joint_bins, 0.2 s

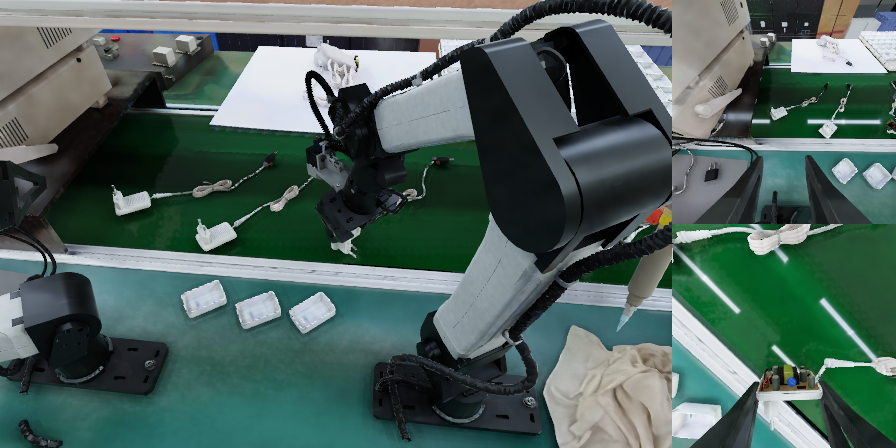R joints 29 82 44 -34 -6 -16, 243 -85 48, 22 24 -94, 72 -69 -1, 59. L joints -53 9 52 -91 -43 -36, 109 285 229, 84 1 -54, 1 -100 -1, 43. Camera -227 -126 554, 68 8 -73, 11 -99 -2

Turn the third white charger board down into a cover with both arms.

125 124 137 104 101 156 49 128 128 128 128 128 128 113
